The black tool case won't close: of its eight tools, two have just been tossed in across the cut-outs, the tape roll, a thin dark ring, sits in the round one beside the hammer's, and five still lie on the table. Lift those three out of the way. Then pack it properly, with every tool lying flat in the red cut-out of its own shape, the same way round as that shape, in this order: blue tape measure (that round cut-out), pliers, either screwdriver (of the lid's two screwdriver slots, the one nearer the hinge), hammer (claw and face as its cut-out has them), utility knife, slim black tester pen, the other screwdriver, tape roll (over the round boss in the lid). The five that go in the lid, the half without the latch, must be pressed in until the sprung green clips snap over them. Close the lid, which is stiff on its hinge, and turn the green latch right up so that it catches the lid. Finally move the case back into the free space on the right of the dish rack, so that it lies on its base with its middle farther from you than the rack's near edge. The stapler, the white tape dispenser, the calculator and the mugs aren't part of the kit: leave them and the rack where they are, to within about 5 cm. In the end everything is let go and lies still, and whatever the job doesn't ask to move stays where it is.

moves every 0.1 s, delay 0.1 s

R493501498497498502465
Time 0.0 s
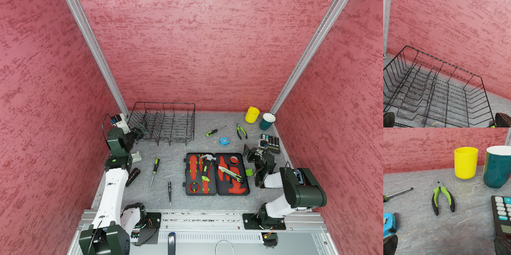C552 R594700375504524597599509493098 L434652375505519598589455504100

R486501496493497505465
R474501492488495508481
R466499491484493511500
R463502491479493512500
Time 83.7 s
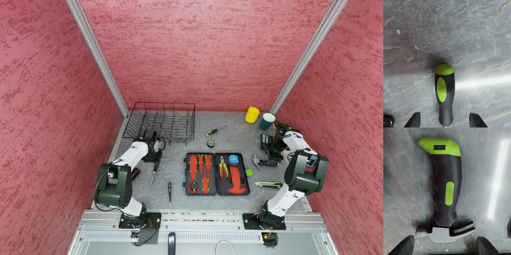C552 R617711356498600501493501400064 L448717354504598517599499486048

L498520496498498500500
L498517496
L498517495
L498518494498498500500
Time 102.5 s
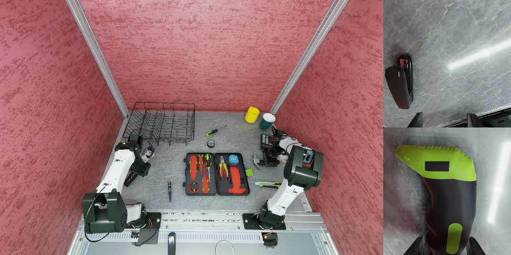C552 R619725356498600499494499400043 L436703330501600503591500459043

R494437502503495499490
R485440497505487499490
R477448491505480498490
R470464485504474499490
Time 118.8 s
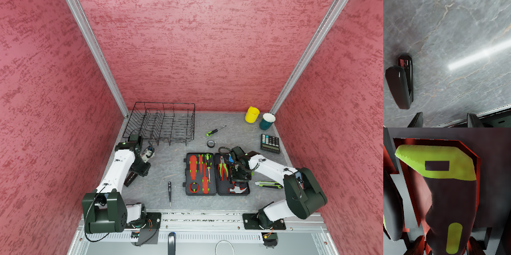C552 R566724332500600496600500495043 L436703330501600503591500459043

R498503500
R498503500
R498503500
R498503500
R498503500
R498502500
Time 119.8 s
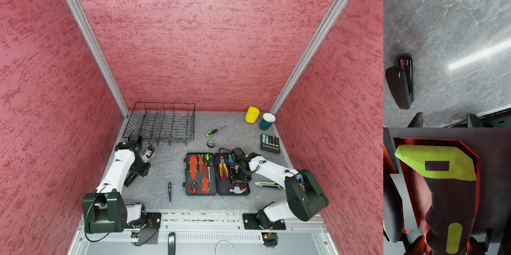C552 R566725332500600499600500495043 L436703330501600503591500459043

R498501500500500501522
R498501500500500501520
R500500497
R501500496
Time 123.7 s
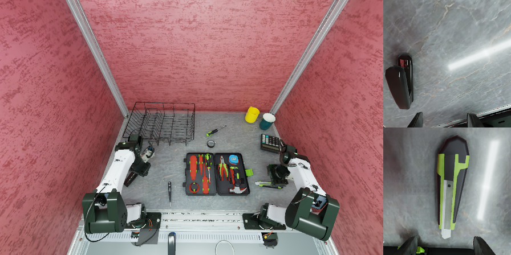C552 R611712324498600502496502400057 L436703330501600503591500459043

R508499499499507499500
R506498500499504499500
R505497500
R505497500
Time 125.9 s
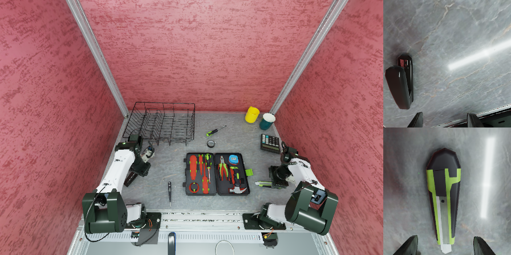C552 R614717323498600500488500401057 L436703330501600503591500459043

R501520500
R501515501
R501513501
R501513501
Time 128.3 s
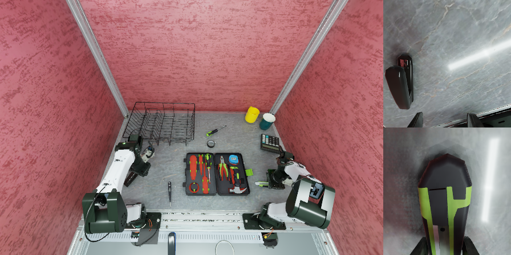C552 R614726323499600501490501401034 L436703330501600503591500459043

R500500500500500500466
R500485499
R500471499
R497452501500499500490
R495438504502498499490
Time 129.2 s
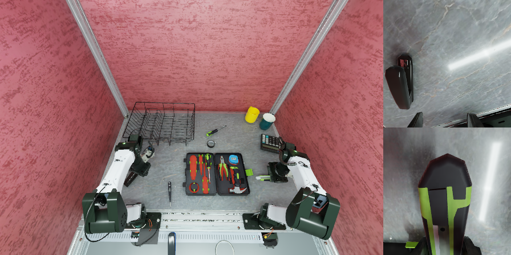C552 R608709327499600503500503400034 L436703330501600503591500459043

R462488506500485500490
R466490509502487500490
R465491510503487500490
R464491512503486500490
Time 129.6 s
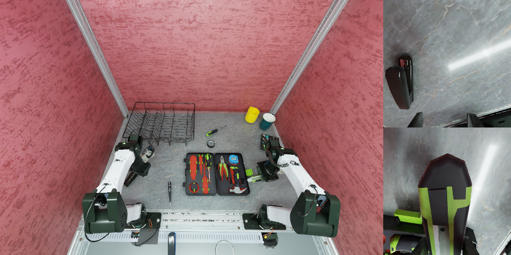C552 R595708328498600499520500402034 L436703330501600503591500459043

R466492512503487500490
R465493514502487500490
R463493515503486500490
R465493515503487500490
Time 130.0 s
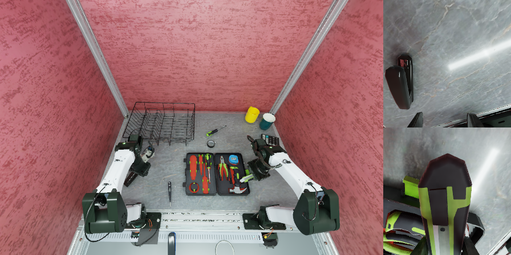C552 R583707331498600498538499408034 L436703330501600503591500459043

R463493516504486500490
R462493517504485500490
R465494516504486501490
R463494517504485501490
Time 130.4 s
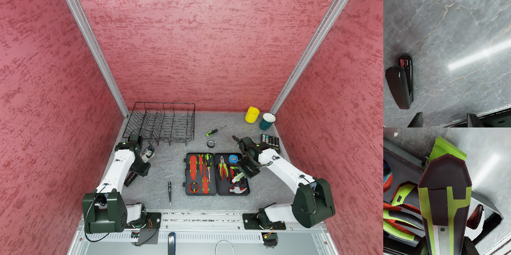C552 R570707334499600499554500416034 L436703330501600503591500459043

R460493517503484501490
R462493516503485501490
R460493516503483501490
R460494514503482501490
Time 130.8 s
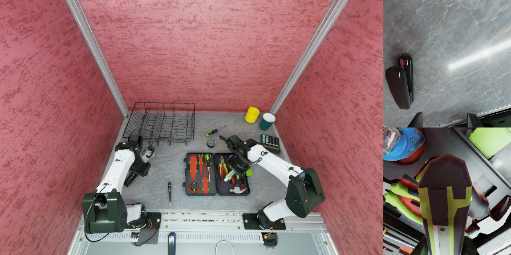C552 R559707338499600499566500425034 L436703330501600503591500459043

R463494513503483501490
R461494513503482501490
R459494514503481501490
R462494513503482501490
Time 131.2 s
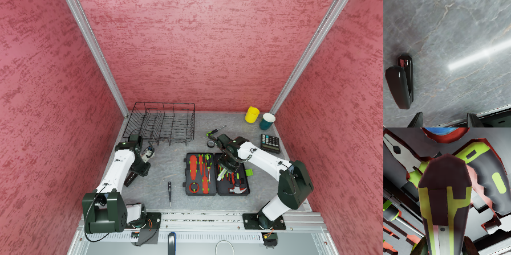C552 R546707342498600500578502438034 L436703330501600503591500459043

R461495512502481501490
R460494511502480501490
R463494511502481501490
R461495510501480500490
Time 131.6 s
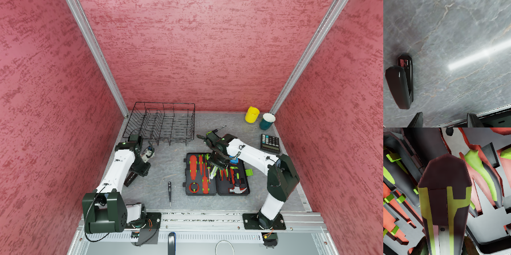C552 R535707345497600501587503451034 L436703330501600503591500459043

R461495509501480500490
R464495509501481500490
R462496508501480500490
R461495507500479499490
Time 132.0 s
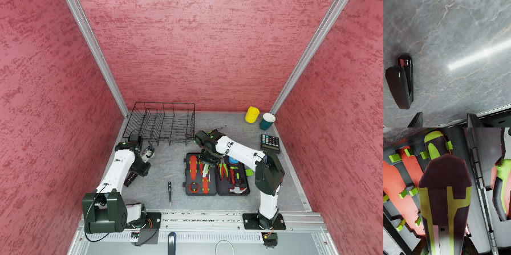C552 R521706349496600502595504469034 L436703330501600503591500459043

R464496507500481499490
R467501505500482499490
R473506502500483499490
R476508503500485499490
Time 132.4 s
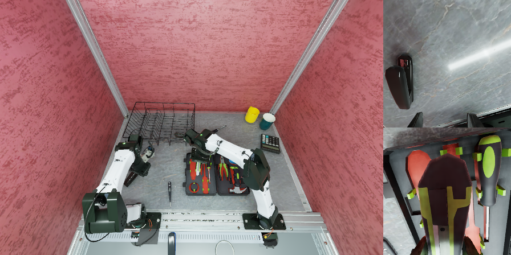C552 R510707352496600501599504486034 L436703330501600503591500459043

R478508503500487500490
R483504502500490500490
R489504501501493501490
R492505499500495501490
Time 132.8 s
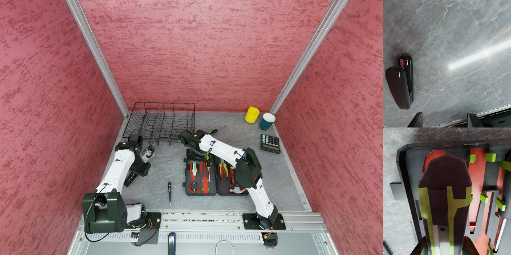C552 R505710354497600501600503495034 L436703330501600503591500459043

R493507499500496501490
R494510499500496500490
R494512498500497500490
R494514498500497500490
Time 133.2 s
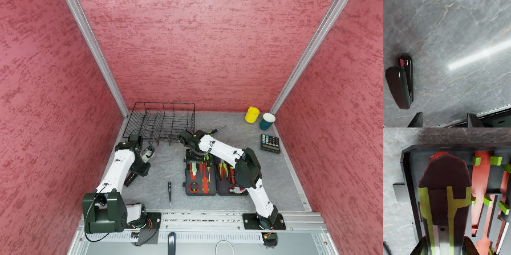C552 R504712354496600501600504496034 L436703330501600503591500459043

R494513498500497500490
R494510499500497501490
R494507499
R495505499
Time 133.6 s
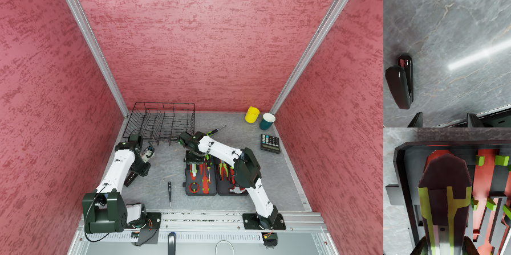C552 R504714354497600501600504497034 L436703330501600503591500459043

R495503499
R495503498
R496503498
R496503498
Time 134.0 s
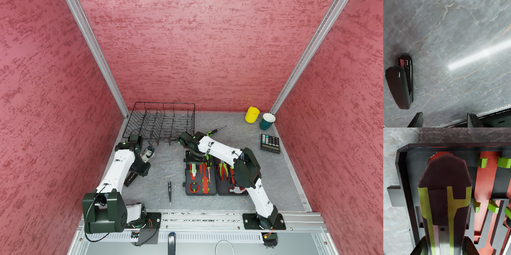C552 R504714354496600501600504497034 L436703330501600503591500459043

R497503498
R498502499
hold
hold
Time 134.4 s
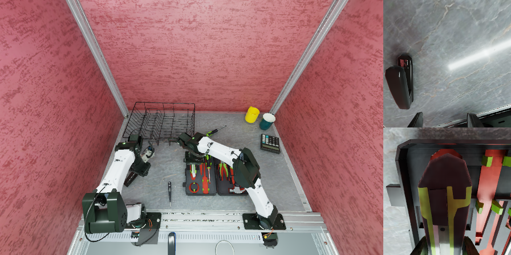C552 R503715353497600501600503499034 L436703330501600503591500459043

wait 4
R499502499
R500505498500500499490
R500507497
R501509496
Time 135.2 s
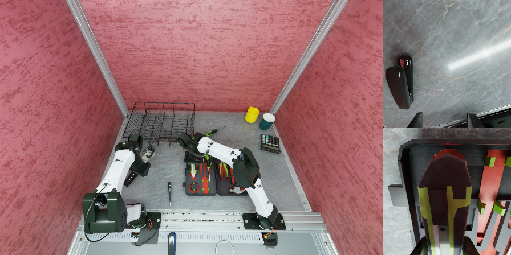C552 R503715353496600501600504499034 L436703330501600503591500459043

R501508497
R501506499
R501503500
R502502500
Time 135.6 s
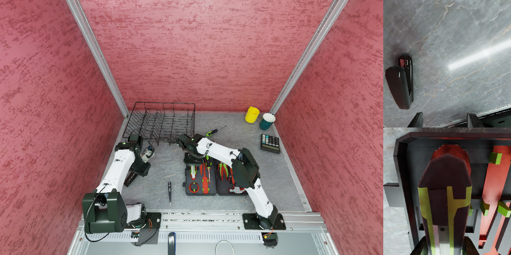C552 R502717352496600500600504500034 L436703330501600503591500459043

R502502499
R502502499
R502502500
hold
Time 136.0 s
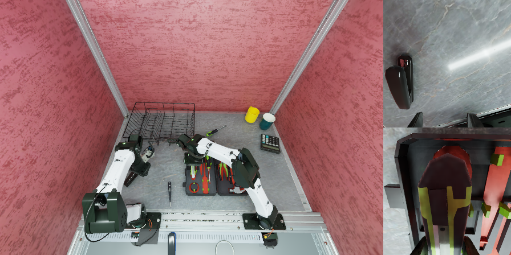C552 R502717353496600500600504500034 L436703330501600503591500459043

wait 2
R503501501
R504500502
R503500503
R502498504
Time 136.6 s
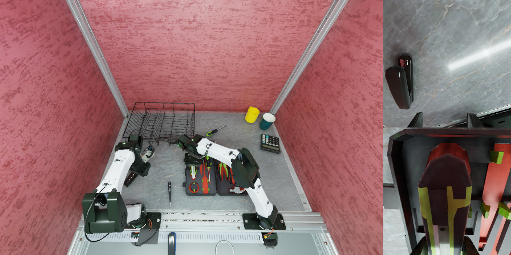C552 R503718352497600500600503500034 L436703330501600503591500459043

R502497504
R501497504
R502497504
R501497504
R501497504
R501497503
R500497502
R500498501
R499498501
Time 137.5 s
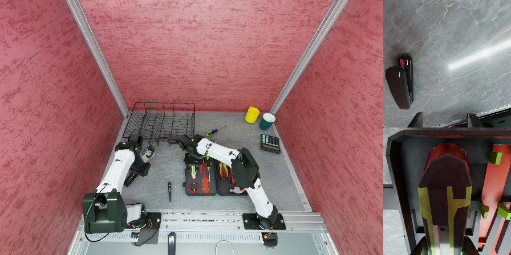C552 R503718352497600500600503500034 L436703330501600503591500459043

R499498501
R499498501
R499498501
R499498501
R499498501
R499498501
R499498501
R499498501
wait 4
R501506499499500499490
R501511499498500498490
R501511499
R501515499498500497490
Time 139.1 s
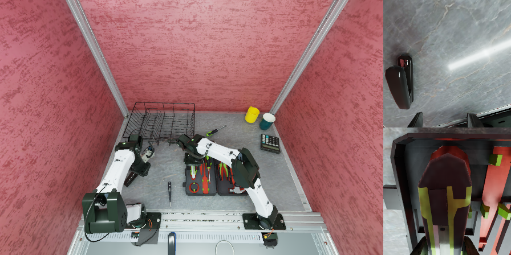C552 R503718353497600501600503500034 L436703330501600503591500459043

R501518499498500497490
R501519499497500497490
R502522498497500497490
R502525498497500496490
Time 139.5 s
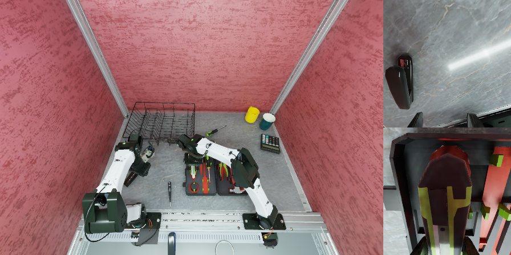C552 R503718353497600500600503500034 L436703330501600503591500459043

R503526498497500496490
R503528498496500496490
R503531498496500496490
R503531498496500496490
R503531498497500495490
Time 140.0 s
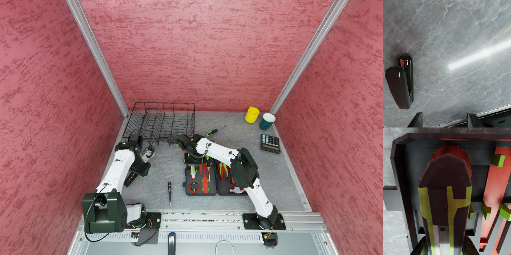C552 R502718353497600500600503500034 L436703330501600503591500459043

R503531498497500495490
R504530498497501495490
R504530498497501495490
R504531498497501495490
